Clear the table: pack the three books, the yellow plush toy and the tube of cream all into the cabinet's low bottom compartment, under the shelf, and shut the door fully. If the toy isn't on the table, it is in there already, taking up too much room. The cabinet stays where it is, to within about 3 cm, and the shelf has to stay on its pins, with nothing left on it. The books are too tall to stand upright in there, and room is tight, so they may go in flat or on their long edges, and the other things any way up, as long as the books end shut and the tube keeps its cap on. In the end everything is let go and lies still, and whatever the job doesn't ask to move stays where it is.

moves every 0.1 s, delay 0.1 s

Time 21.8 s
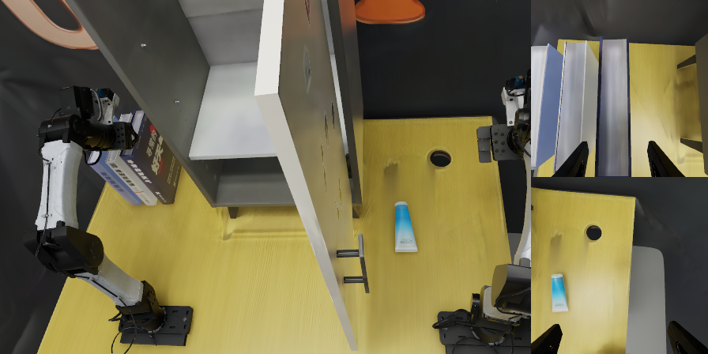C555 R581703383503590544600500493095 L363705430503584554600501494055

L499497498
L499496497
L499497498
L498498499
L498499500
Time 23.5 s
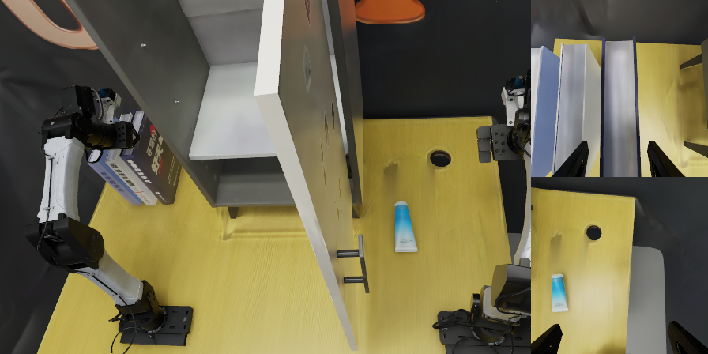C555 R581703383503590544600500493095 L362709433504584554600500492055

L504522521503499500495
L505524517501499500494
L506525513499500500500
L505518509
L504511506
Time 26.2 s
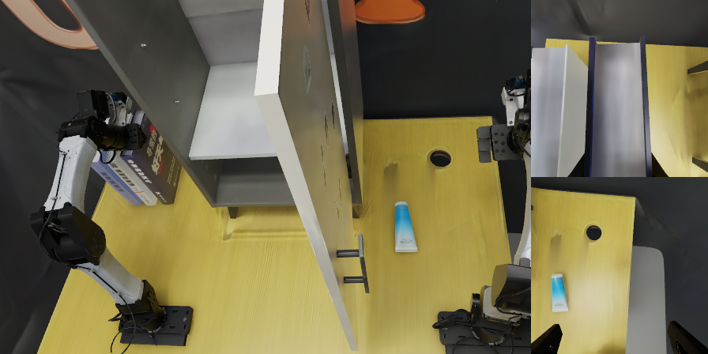C555 R581703383503590544600500493095 L363718438504584553600500493037

L515467466494505500490
L521455451495509500490
L525452431498515499490
L527448416501519499490
L527448405505522498490
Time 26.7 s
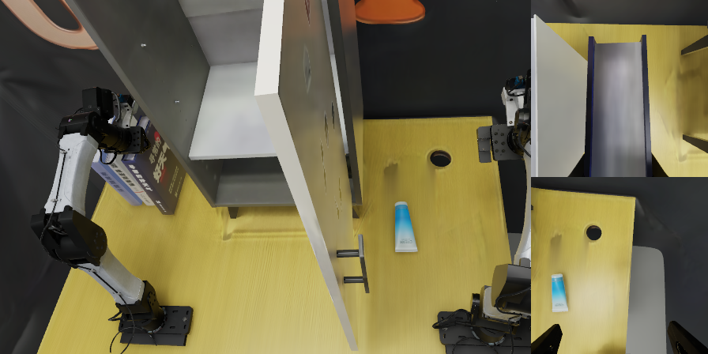C555 R581703383503590544600500493095 L370715424506591542599500485037

L525451403507524498490
L526457408510526497490
L527464413510527497490
L531470420511529497490
L534473424510530497490
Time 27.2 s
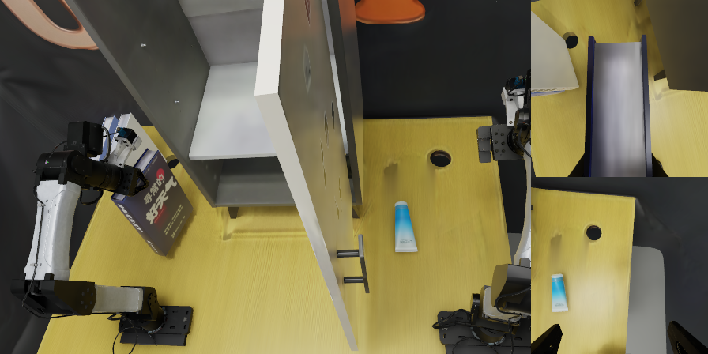C555 R581703383503590544600500493095 L380707388517591538591500458037

L540474436512531496490
L544474447513531495490
L547474460516530494490
L548473470518528492490
L546472477521524491490
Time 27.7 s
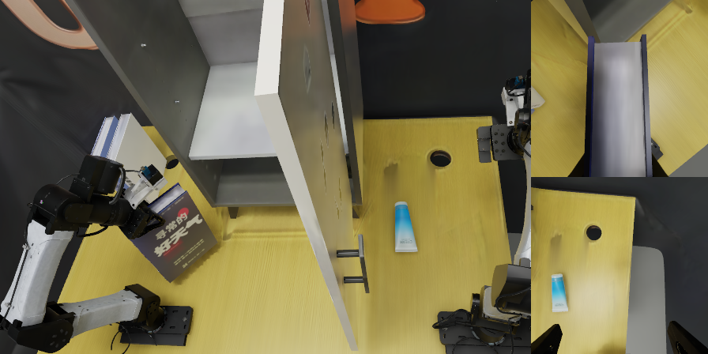C555 R581703383503590544600500493095 L399705363533590529560504420037

L545469483524521488490
L543466486528518484490
L541463488530516481490
L539462488533514477490
L538459489534512475490
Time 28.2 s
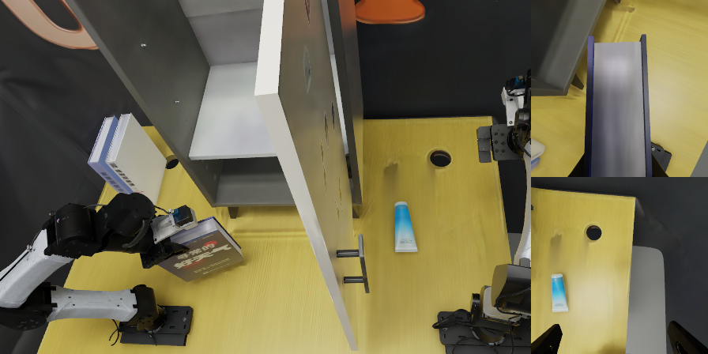C555 R581703383503590544600500493095 L414707348545584530523521405037

L537459490536510471490
L537457491537508468490
L535458490538505465490
L534457489539503463490
L531457490539500461490
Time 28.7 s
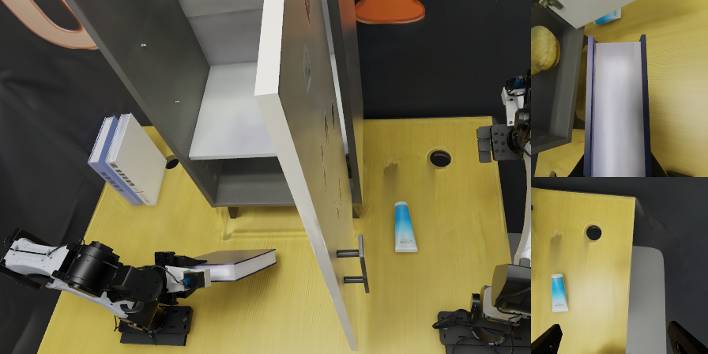C555 R581703383503590544600500493095 L425714332565565538493555417037

L527456492538497461490
L521454497537493463490
L516452500535489465490
L512451506533486470490
L507452510531484474490
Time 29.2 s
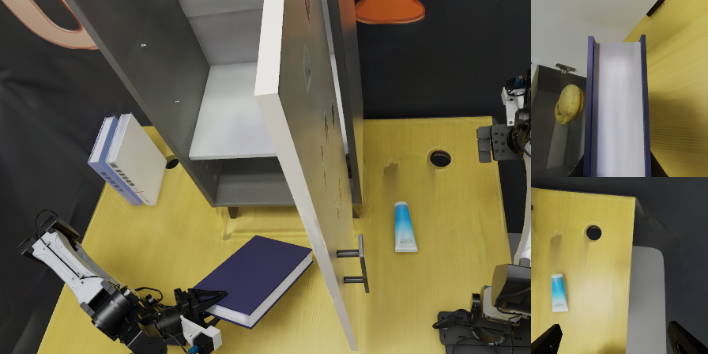C555 R581703383503590544600500493095 L434723320583534543492586449037

L502452515528483479490
L499453518526481483490
L496454521523481487490
L494457521521481490490
L492460522518482492490
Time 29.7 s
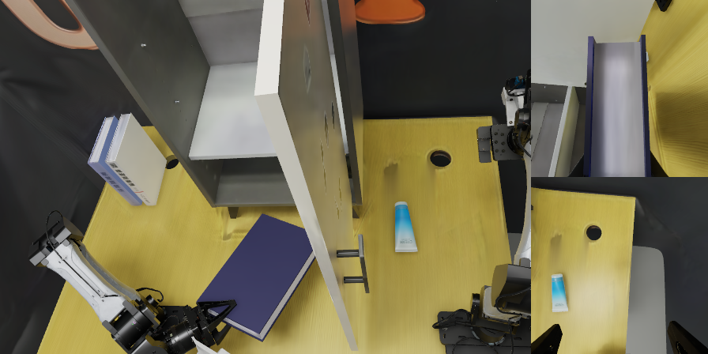C555 R581703383503590544600500493095 L437725319586512550496598483037

L492464522515482494490
L492468520511484495490
L493472518507485496490
L494472516502487495490
L495472514499489494490
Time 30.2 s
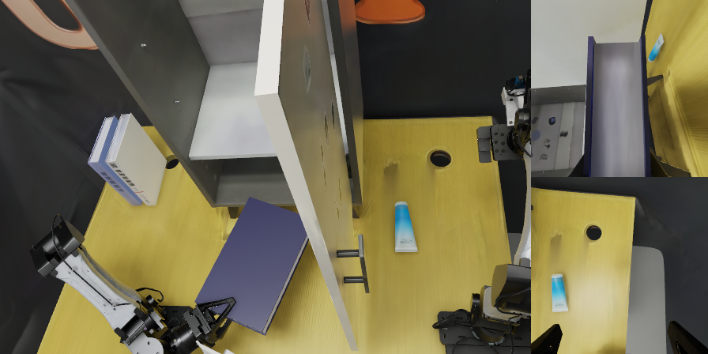C555 R581703383503590544600500493095 L436725321582503557493600504037

L495473512497491493490
L496475511496491494490
L496477510496492494490
L497477509496493494490
L498477507496494494490
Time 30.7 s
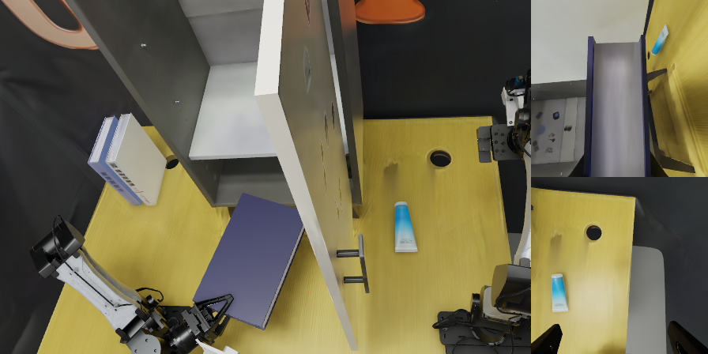C555 R581703383503590544600500493095 L435723323579501561495600505037

L500480504496496495490
L501485501497498496490
L502494498
L503501497
L503504496502504502490
